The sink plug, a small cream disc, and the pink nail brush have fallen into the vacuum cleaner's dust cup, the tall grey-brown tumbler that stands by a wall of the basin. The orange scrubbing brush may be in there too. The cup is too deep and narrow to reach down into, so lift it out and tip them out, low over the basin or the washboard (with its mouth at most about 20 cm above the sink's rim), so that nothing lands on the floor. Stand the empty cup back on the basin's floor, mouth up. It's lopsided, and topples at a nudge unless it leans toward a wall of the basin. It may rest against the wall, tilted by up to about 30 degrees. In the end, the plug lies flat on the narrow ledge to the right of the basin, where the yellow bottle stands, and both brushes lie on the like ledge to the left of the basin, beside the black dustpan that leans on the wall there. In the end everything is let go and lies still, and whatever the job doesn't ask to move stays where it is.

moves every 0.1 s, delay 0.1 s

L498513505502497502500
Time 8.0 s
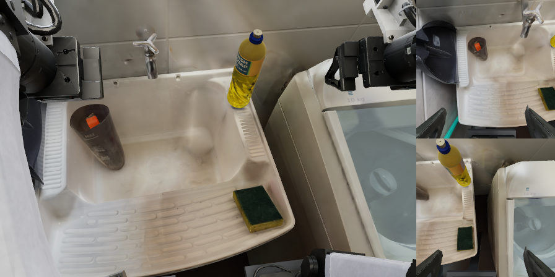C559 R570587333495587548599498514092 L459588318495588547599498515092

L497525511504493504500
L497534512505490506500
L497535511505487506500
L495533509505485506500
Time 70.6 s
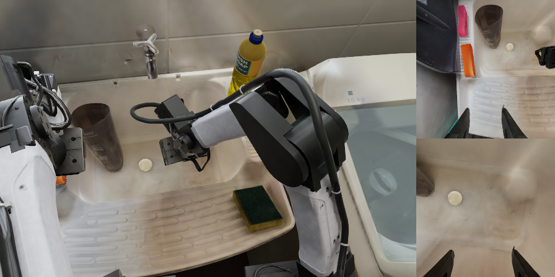C559 R501686348488593535594499533064 L452622308488591541598504519036

R472533509 L508499499502502497500
R481526504 L508499499502502497500
R482525505500500500500 L508498499502502497500
R478526509 L507497499502502498500
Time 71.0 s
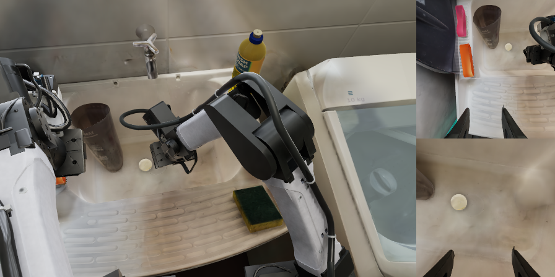C559 R495695349488593534594499535064 L452622308490591541598503518036

R473533510500499500500 L505497500
R482527503 L503499500
R482527503
R480528505500500500500
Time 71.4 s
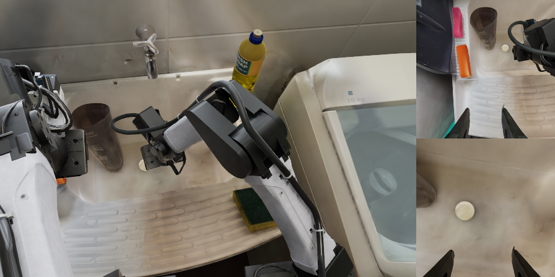C559 R488703352487593533593500536064 L454621308492590543599501517036

R479530505
R483530501498499499500
R486525501
R487519502
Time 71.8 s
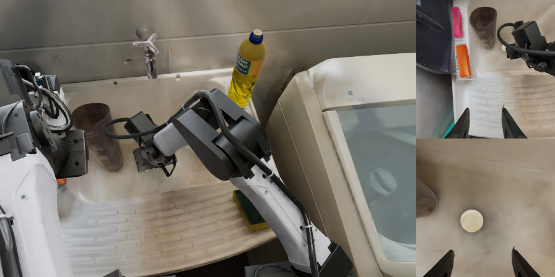C559 R482712354487594533593500537064 L454621308492590543599501517036

R489516500
R490516499
R493515498
R494514498
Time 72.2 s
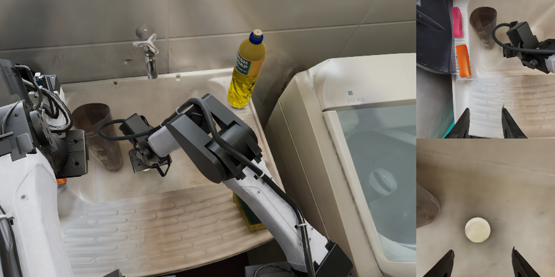C559 R478715355486593533593501538064 L454621308492590543599501517036

R495514498
R494514499499500499500
R494514498
R496512497
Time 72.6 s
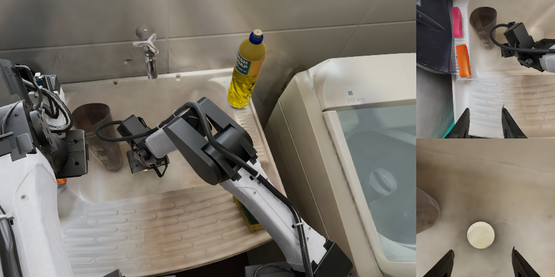C559 R476718356486594533593501538064 L454621308492590543599501517036

R498509497
R499507497
R499507498
R500506497
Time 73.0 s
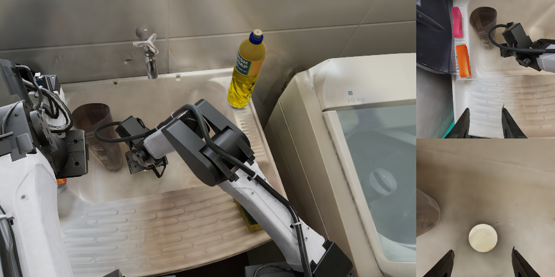C559 R475719356486594532593501538064 L454621308492590543599501517036

R501504498
hold
hold
hold
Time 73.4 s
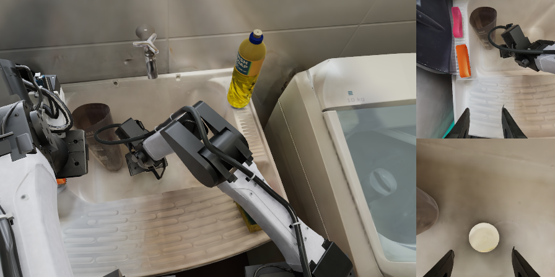C559 R475721355487594532593500538064 L454621308492590543599501517036

R499504502
R497507502
R498511502
R499512501
R499511501
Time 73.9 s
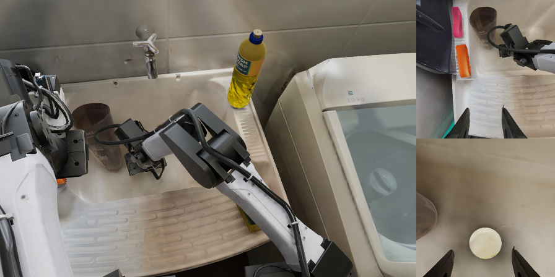C559 R474723356487594532593501538064 L454621308492590543599501517036

R499508501
R499507502
R499507502
R500508502
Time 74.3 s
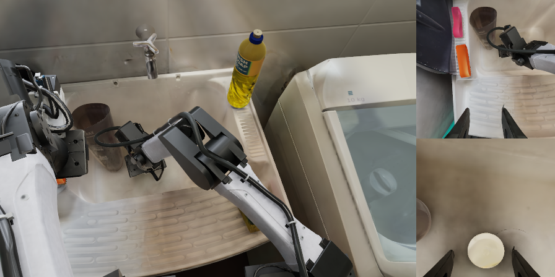C559 R474726356487594532593500538064 L454621308492590543599501517036

R501506501
R501503501
hold
hold
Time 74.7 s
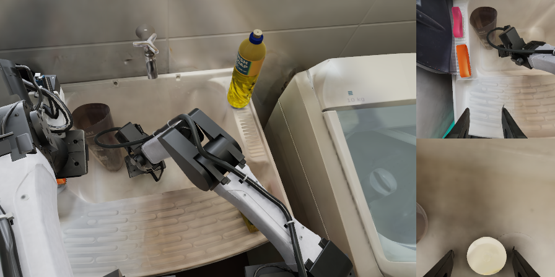C559 R474728356487594532593500538064 L454621308492590543599501517036

hold
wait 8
R501501499500499500460
R501501499500499500460
R500501498499499500479
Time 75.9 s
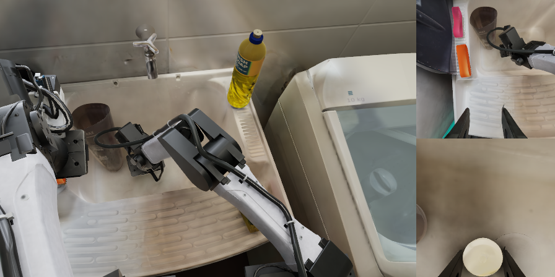C559 R474728356487594532593500537042 L454621308492590543599501517036

R500501498499499500482
R500501499499499500482
R500501499499499500482
hold
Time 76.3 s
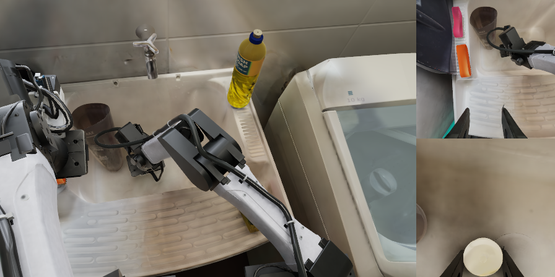C559 R474728356487594532593500538041 L454621308492590543599501517036

R499501498
R499501498
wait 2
R501492498
R502483498
R505474497
R507465497501499500490
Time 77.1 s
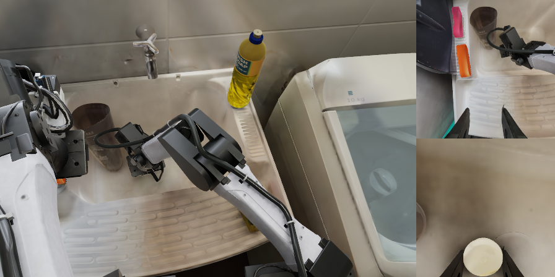C559 R475728355488594531592499538041 L454621308492590543599501517036

R507457501503497501490
R506451507505496503490
R510440513508494505490
R517434516508493505490
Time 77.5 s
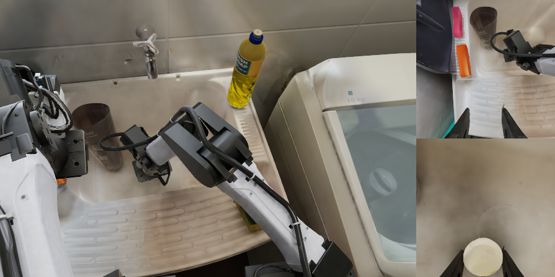C559 R481723350490596528591498542041 L454621308492590543599501517036

R526428515509491503490
R530425514509489503490
R534423511510487503490
R535424510510486503490
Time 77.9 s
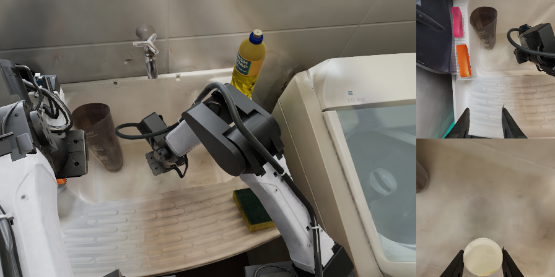C559 R491707350486594530587497550041 L454621308492590543599501517036

R536425508510486502490
R537428506510485502490
R538429502510485502490
R540431499509485502490
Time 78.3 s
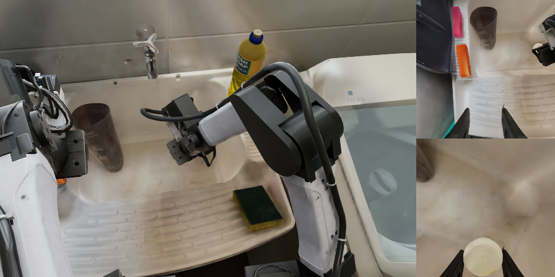C559 R505687351482592534580494560041 L454621308492590543599501517036

R540432498509484501490
R539433498510484501490
R539435499510484502490
R539437498510484502490
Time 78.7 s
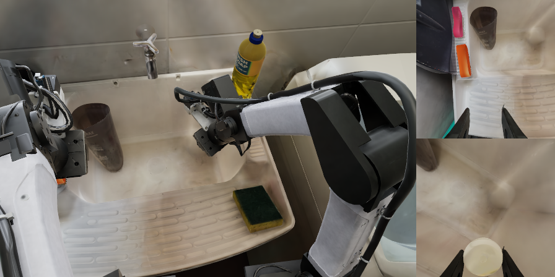C559 R519668350478591536572490569041 L454621308492590543599501517036

R539446500509487502490
R538454502508489502490
R536471504507491501490
R534481508506493501490
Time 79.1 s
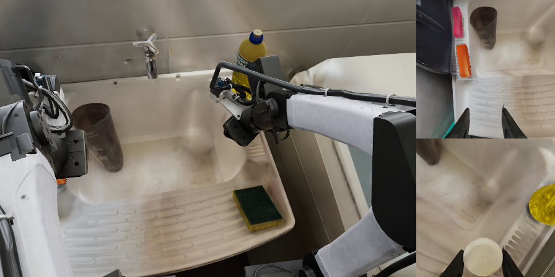C559 R534655350474589537565488575041 L454621308492590543599501517036

R528492508506495502490
R523498507506496502490
R512499504505496502490
R508508499502497501490
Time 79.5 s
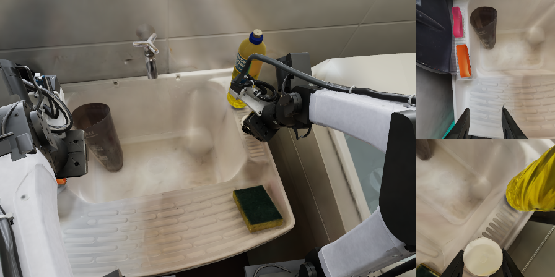C559 R543654353472588539563485576041 L454621308492590543599501517036

R505513498
R506516497
R506511496
R505508497
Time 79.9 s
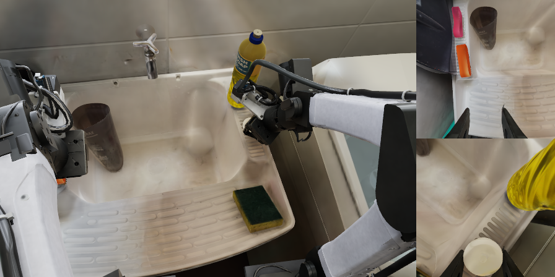C559 R545658354471588539561485578041 L454621308492590543599501517036

R503506498
R503507497
R503508496
R503505496
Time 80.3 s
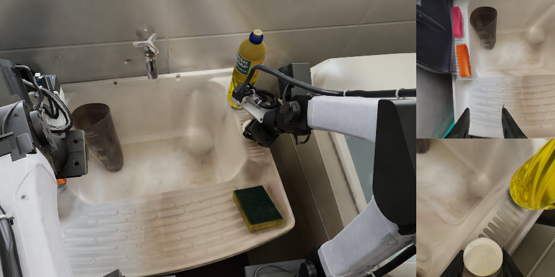C559 R545661354471587539561485578041 L454621308492590543599501517036

R503505497
R503505498
R503504497
R503502496
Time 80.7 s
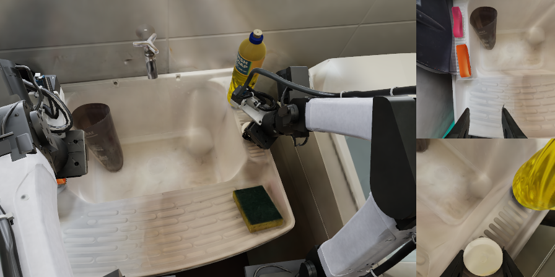C559 R545663354471587539561485578041 L454621308492590543599501517036

R503499497
R503498498
R503498498
R502498498
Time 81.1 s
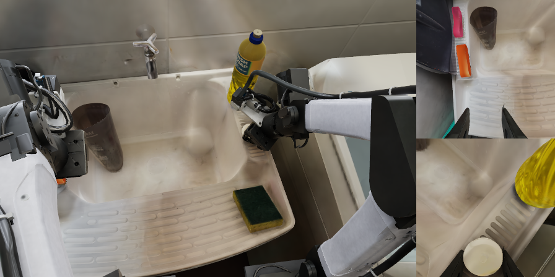C559 R545664353471588539561486578041 L454621308492590543599501517036

R501497499
R502497499
R501497499
R501497500
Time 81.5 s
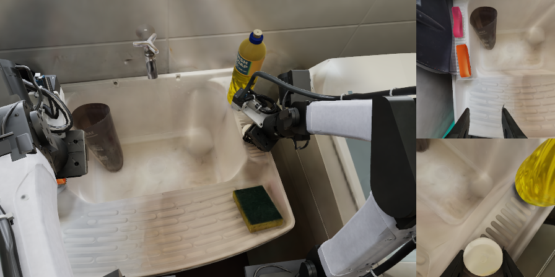C559 R546664353470587539561486578041 L454621308492590543599501517036

R501497501
R501497501
R501497501
R501498501
hold
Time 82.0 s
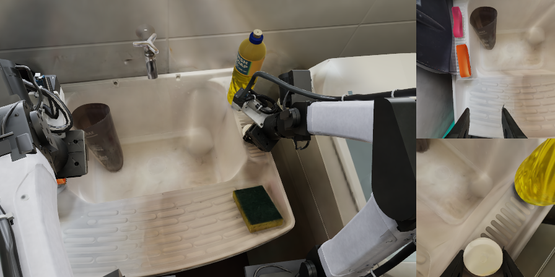C559 R546663353470587540561485578041 L454621308492590543599501517036

hold
hold
R500500501500500500520
R500500501500500500520
R500500501500500500514
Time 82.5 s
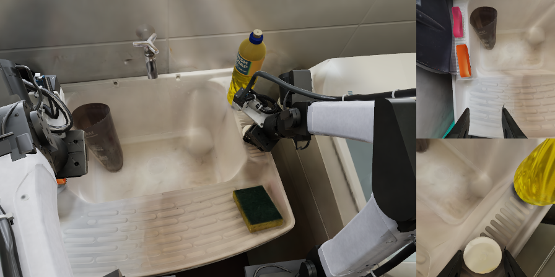C559 R546663353470587540561486578052 L454621308492590543599501517036

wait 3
R501499501
hold
R501494499
R502489498
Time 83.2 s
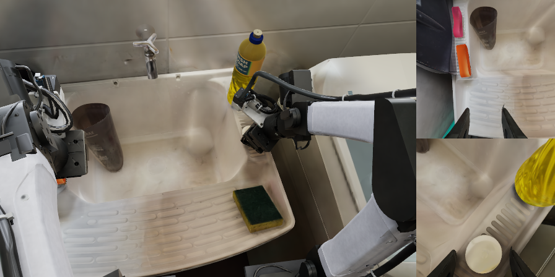C559 R546663352470587539561486578059 L454621308492590543599501517036

R503478497
R503469498
R504455495503502502500
R504446491502503503500
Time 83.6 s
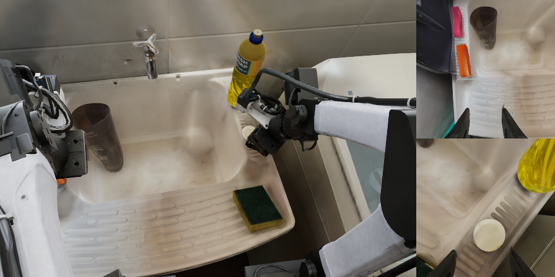C559 R548659348472589535562489578059 L454621308492590543599501517036

R505440484500506503500
R505437481500508504500
R506437478499510505500
R507437477498511506500
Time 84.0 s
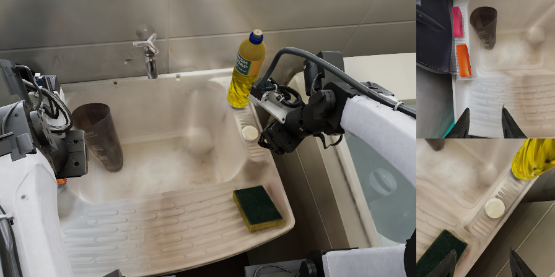C559 R551641338473591532566493575059 L454621308492590543599501517036

R505445481499510506500
R502452486500508506500
R498470494501505505500
R496483501501503504500
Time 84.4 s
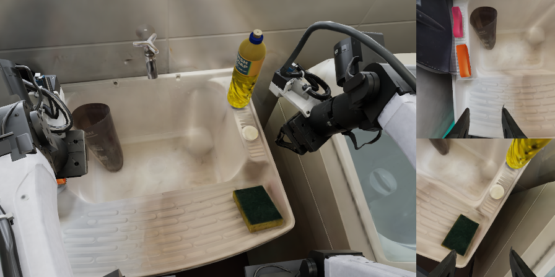C559 R555625329475592531573497568059 L454621308492590543599501517036

R494492504501501504500
R495494504501501504500
R495494504501501504500
R494494504501500504500
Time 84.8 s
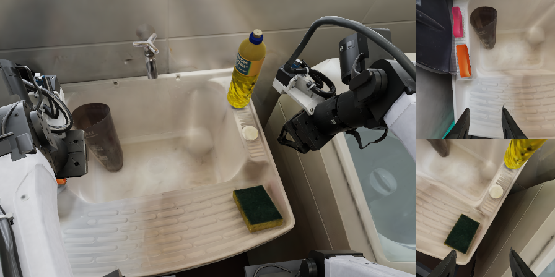C559 R555623329475592531574498567059 L454621308492590543599501517036

R495495504501500503500
R496498503
R497500501
R498501501
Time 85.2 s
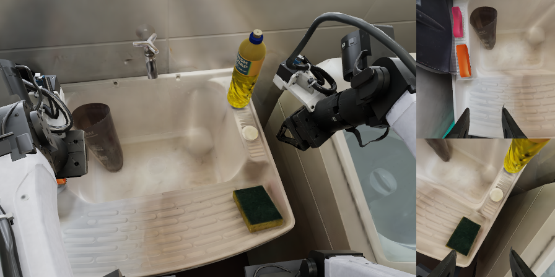C559 R554621329473591532575499566059 L454621308492590543599501517036

hold
hold
hold
hold
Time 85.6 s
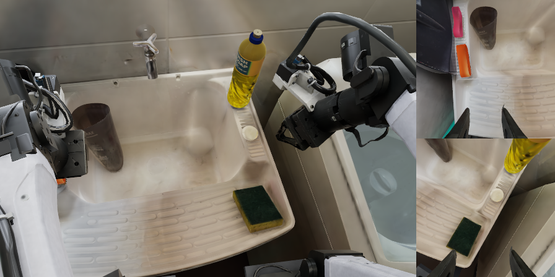C559 R554621330472591532575500566059 L454621308492590543599501517036

hold
hold
hold
hold
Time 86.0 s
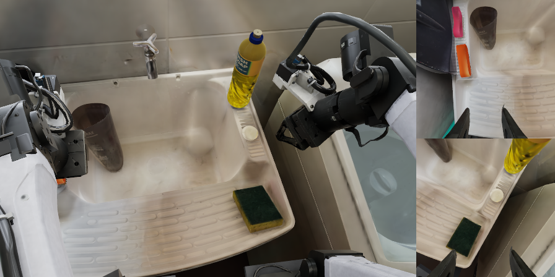C559 R554621330472591532575500566059 L454621308492590543599501517036

hold
hold
hold
hold
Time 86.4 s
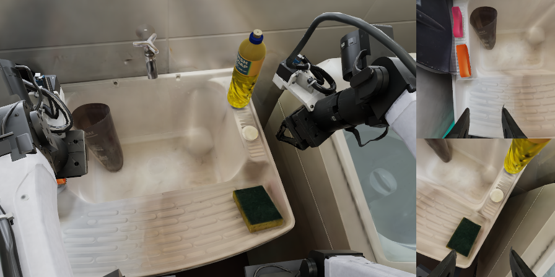C559 R554621330472591532575500566059 L454621308492590543599501517036

hold
hold
hold
hold
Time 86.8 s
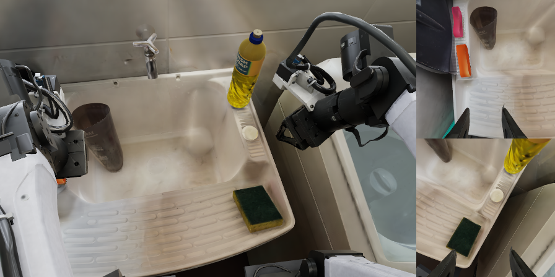C559 R554621330472591532575500566059 L454621308492590543599501517036

done
